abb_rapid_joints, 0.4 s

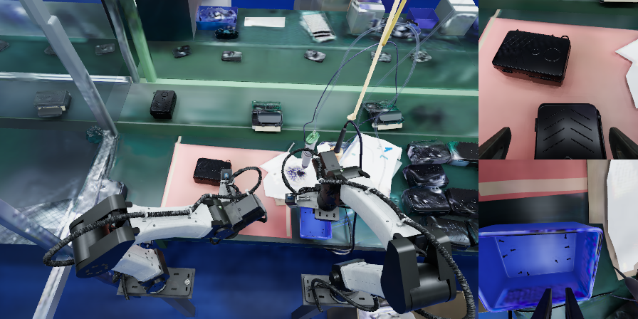R joints 15 73 46 -56 3 -71, 212 -211 67, 13 -2 -99, 99 -6 14, 13. L joints -62 79 40 -28 -45 -58, 232 73 88, 76 8 -65, 9 -100 -2, 93. Camera -164 23 891, 56 2 -83, 5 -100 1
T_ROB_R: MoveAbsJ [15.3,73.0,45.7,-55.5,3.0,-71.0], vmax, fine, tool0;
T_ROB_R: g_MoveTo 13.0;
T_ROB_L: MoveAbsJ [-62.4,79.2,40.0,-27.9,-45.3,-57.8], vmax, fine, tool0;
T_ROB_L: g_MoveTo 93.4;

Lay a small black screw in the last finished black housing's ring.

T_ROB_R: MoveAbsJ [14.7,74.5,41.9,-49.7,2.9,-71.6], vmax, fine, tool0;
T_ROB_R: g_MoveTo 12.2;
T_ROB_L: MoveAbsJ [-62.4,79.0,40.0,-27.9,-45.3,-57.8], vmax, fine, tool0;
T_ROB_L: g_MoveTo 94.0;
